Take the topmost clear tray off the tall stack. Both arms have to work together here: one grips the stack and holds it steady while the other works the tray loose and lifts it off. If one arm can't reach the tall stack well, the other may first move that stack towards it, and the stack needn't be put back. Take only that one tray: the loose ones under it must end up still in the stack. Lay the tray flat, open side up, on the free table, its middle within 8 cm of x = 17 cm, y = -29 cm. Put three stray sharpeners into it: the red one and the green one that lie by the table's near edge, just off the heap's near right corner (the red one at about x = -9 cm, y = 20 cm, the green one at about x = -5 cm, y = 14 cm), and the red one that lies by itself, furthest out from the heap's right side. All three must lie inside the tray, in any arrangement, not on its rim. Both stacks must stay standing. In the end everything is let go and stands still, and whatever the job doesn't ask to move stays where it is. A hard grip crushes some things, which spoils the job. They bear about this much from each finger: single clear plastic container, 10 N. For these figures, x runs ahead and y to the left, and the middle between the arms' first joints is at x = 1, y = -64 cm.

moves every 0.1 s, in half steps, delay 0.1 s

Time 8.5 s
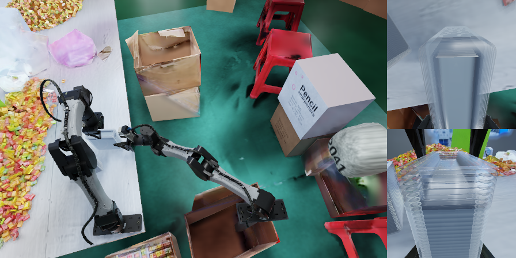C558 R395729379400503501501502600047 L384711378501600498498502600048

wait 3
L500498500
L500496500
L500488500
L500478500502500500500
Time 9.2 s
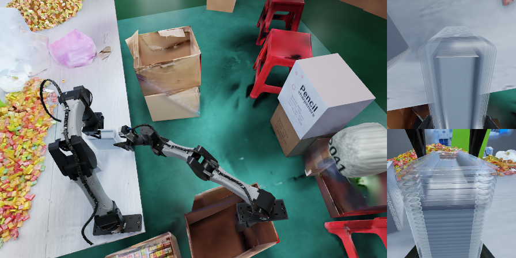C558 R395729379400503501501502600047 L384711378501600498498502600048

L500468500504500500500
L502464500504500502500
L502468498
L504470496504500500500
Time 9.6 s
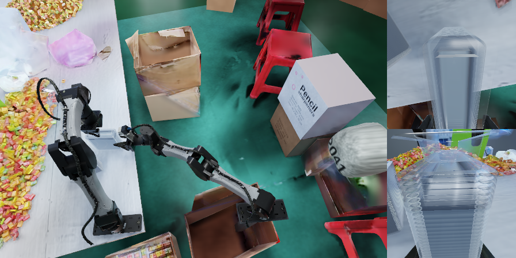C558 R395729379400503501501502600047 L384706379500600501497499600048

L504480496
L504488496
L502492500
L502494500
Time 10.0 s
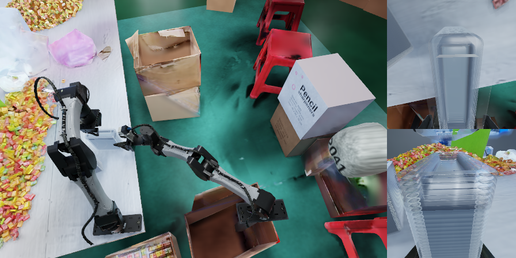C558 R395729379400503501501502600047 L384705378500600501497499600048

L502494502
L502494502
L502496502
hold
hold
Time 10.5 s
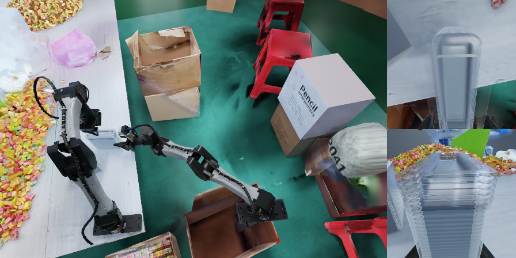C558 R395729379400503501501502600047 L384704378500600502497498600048

hold
R500498500502500500524 L503492490
R500498500502500500524 L506484479
R500496500502500502515 L513468449500498500500
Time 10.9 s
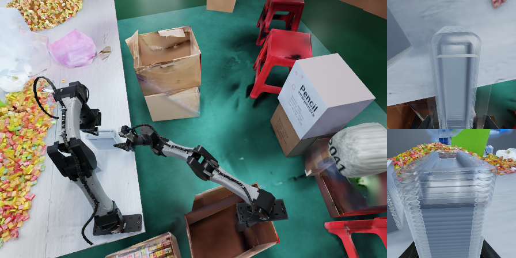C558 R395730379400505501501503600070 L384703378500600503497497600048

R500488500 L519456420498496500500
R506486501503500506500 L526458391496492498500
R514486501 L527460377494490499500
R534482501505500506500 L530484367492488497500
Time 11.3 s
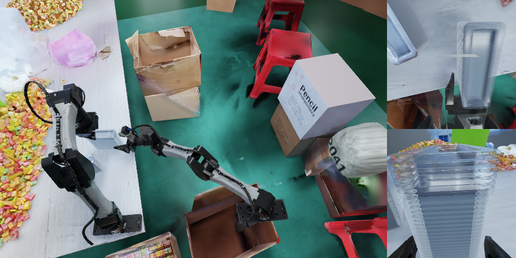C558 R396733378400507501501505600070 L388693363499600505495495600048

R549466506507500509500 L530502367492488497500
R567446506509500513500 L529534371492488497500
R577430511512500519500 L528554381492488497500
R592426514512500519500 L523580400494488499500
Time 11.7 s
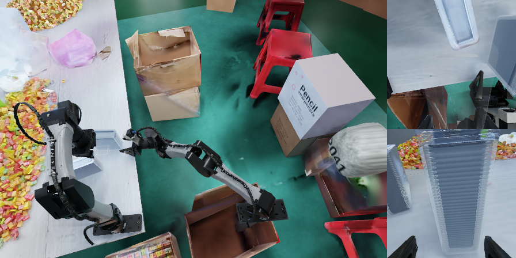C558 R406734376401511501502508600070 L393694339500600502489499599048

R598424513514498519500 L519596416496490498500
R595428508512496517500 L514612434500490500500
R589432504511496515500 L509622449502488500500
R566442500511494515500 L505630465502488502500
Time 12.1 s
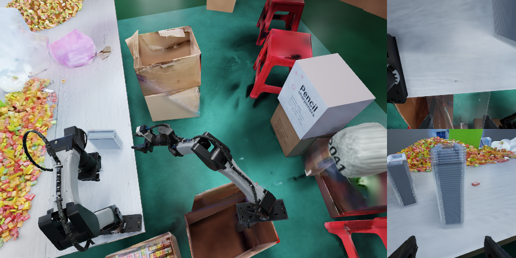C558 R422727378400508503504506600070 L397710323502600498483502599048

R546454496509494513500 L502634478504490502500
R522470496509494511500 L499630490504492502500
R512482497507496507500 L496622496506494503500
R504486498505496506500 L495594507508496503500
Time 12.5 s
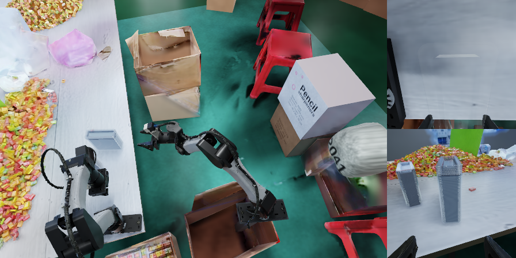C558 R427723378400505502502504600070 L399730316503600496479505598048

R504488498505498506500 L493570511508496503500
R504488500505498506500 L491540515508498503500
R504488502504498504500 L495526510
R502488500 L498518504
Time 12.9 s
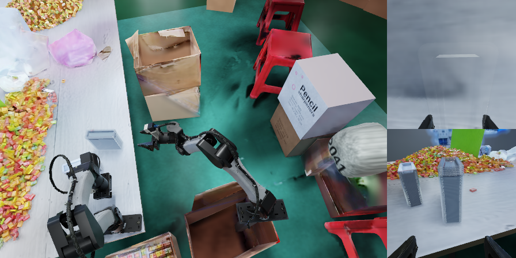C558 R427723377400504501502503600070 L398737318501600501477500597048

R502492502 L502516498
R502494502 L503518494
R502496504 L503516492
L503514492
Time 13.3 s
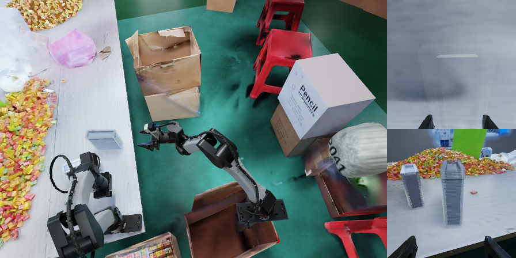C558 R427721377400503501501502600070 L398738318501600501477499597048

L502508496
L502504498
hold
hold
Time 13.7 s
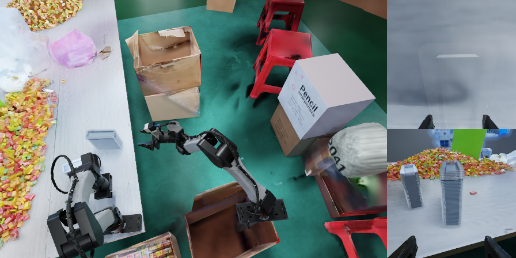C558 R427721378400503501501502600070 L398739318501600500477500597048

hold
L500502498
L500504500
L500512500
L500516500
L498520500
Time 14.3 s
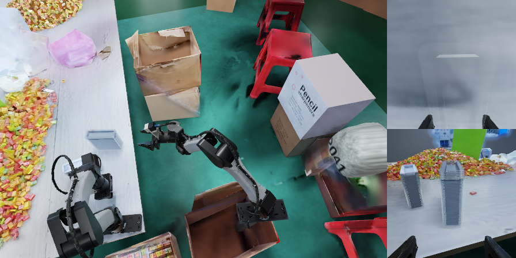C558 R427721378400503501501502600070 L398741317502600499477501597048

L496520502
L497514506
L497510506
L497504506
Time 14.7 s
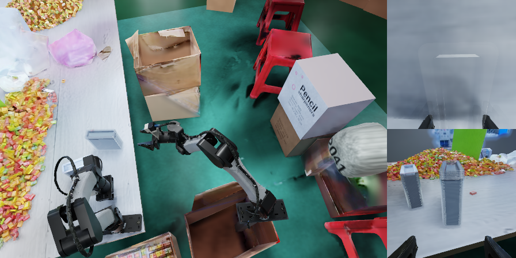C558 R427721378400503501501502600070 L398743317502600499477502597048

L498502504
L498500502500500500515
L498500502500500500515
L498500502500500500510
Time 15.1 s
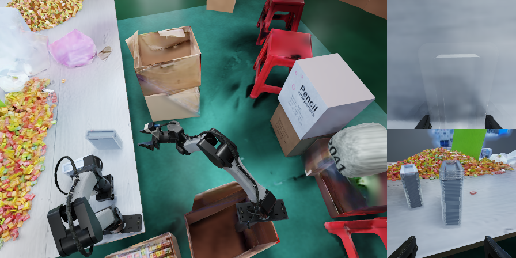C558 R427721378400503501501502600070 L398744317502600499477501597062

hold
L498492502
L498486502
L498468502
L498450504
L493416515502506504500
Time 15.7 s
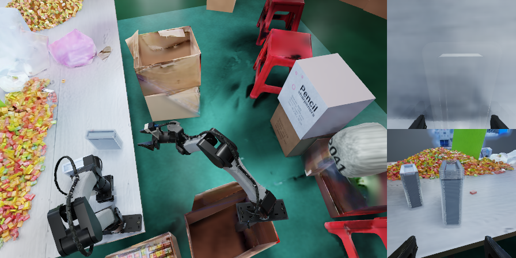C558 R427721378400503501501502600070 L398742317501600499477501597063

L490396519502508504500
L486372525500520504500
L482362528499528506500
L477358536497542508495
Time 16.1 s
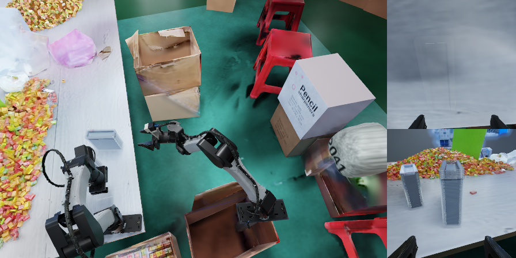C558 R427721378400503501501502600070 L395723325498600506481494598063

L474364541493550511495
L465378553491554513495
L458386564493558515495
L451406581493560515495
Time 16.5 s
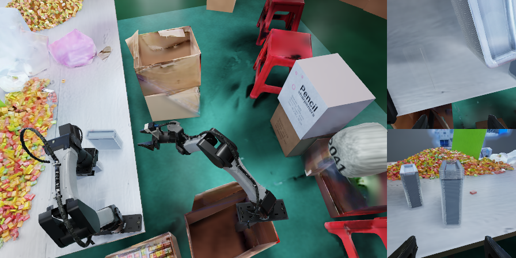C558 R427721378400503501501502600070 L388701337495599509503491600056

L444418593495560516495
L439446608495562516495
L434466614498562518495
L430498619498562518495
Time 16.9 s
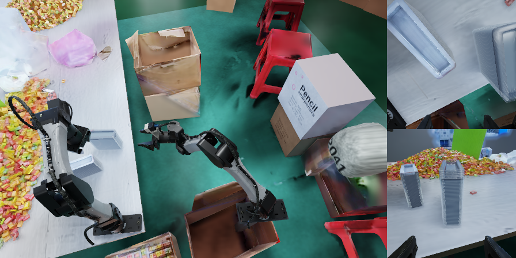C558 R427721378400503501501502600070 L379691356491599511530492595049

L429518623500560518495
L428544621500560518495
L427562625504560518495
L430580617506560518495
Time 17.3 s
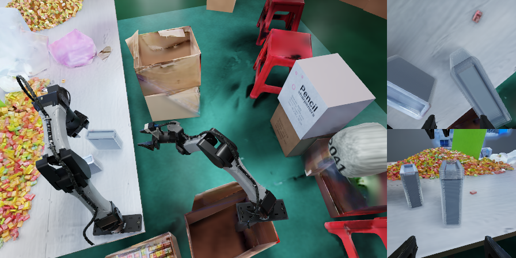C558 R427721378400503501501502600070 L370699375491599511555496583042

L434592614507558515495
L439604606507556513500
L445610605507552511500
L454610592507542507500
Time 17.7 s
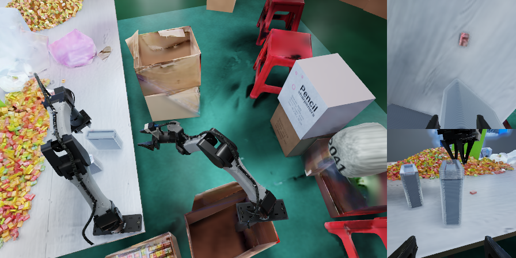C558 R427721378400503501501502600070 L362719388491599510574500567037

L459606584504534504500
L468576567504524504500
L475552552504516504500
L485526531504510502500
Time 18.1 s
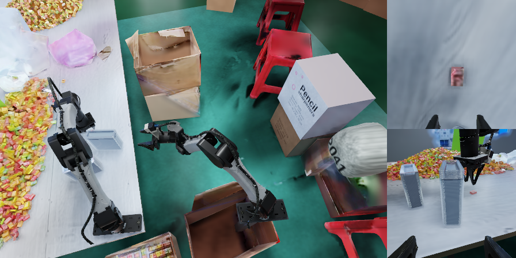C558 R427721378400503501501502600070 L357736397493599509582500558037

L490502523506506503500
L492492519508506503500
L492492519508504503500
L491492517506504503500
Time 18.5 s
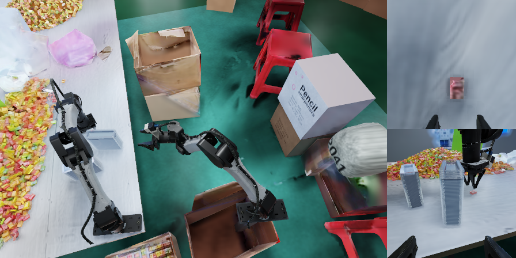C558 R427721378400503501501502600070 L357737398493599509582501557037

L493492515506504503500
L493492515506504503500
L495496510
L497496506
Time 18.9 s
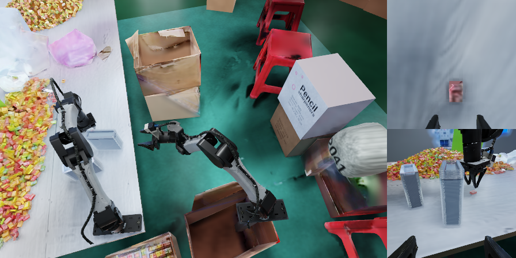C558 R427721378400503501501502600070 L356736399492599512583500555037

L498496504
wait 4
L500504500
L498510502
L496524502
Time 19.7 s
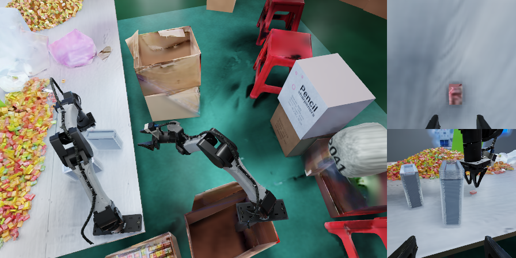C558 R427721378400503501501502600070 L356736400491599513584500555037

L496540502
L496550500
L500562496494500497500
L503558492491500495500
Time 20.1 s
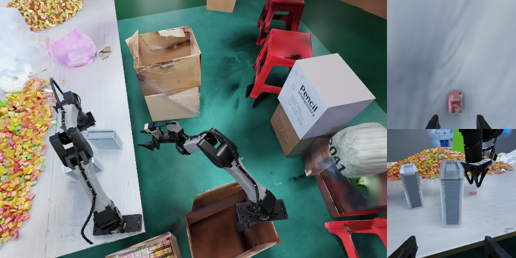C558 R427721378400503501501502600070 L354738402490598516584500555037

L505550490491500495500
L505536488494500497500
L503528490494500497500
L505528488494500497500
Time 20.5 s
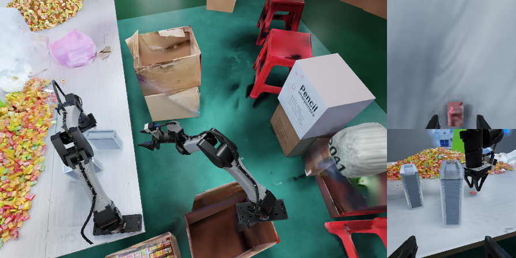C558 R427721378400503501501502600070 L354741402491598515584500555037

L505524488494500497500
L505524488494500497493
L505526488494500497493
L505524488494500499486
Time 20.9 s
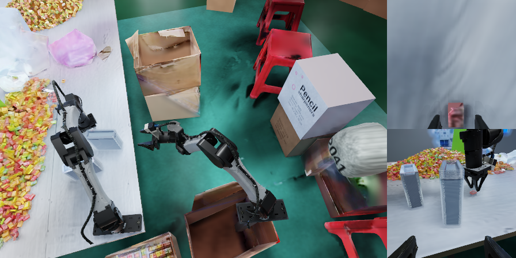C558 R427721378400503501501502600070 L354742402491598515584499555031

L505522490494500499486
L504512496496500498486
L500502500500500500490
L500496502500500500494
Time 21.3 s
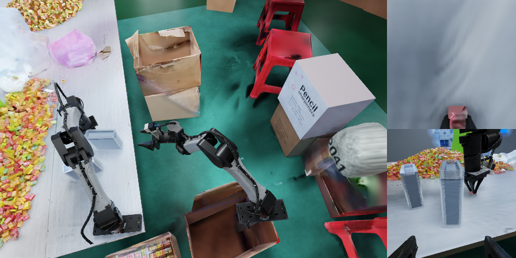C558 R427721378400503501501502600070 L355745400492599512584500555015

L500496502500500500494
L500496502500500500495
L500498502500500500504
L500490500
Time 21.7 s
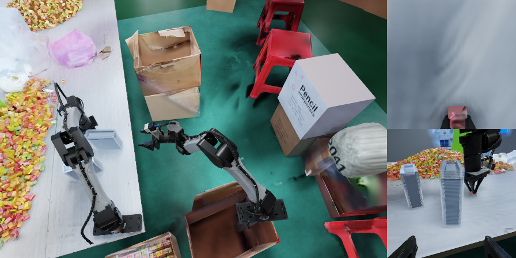C558 R427721378400503501501502600070 L355745400492599512584500555015

L502484500
L504460496
L503438494502498502500
L509398483504492502500
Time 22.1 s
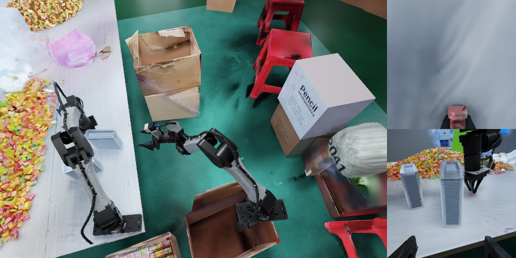C558 R427721378400503501501502600070 L355743400493599511584500555015

L513360471506484501500
L520318454508472503500
L523288444512460505500
L531290421510450503500
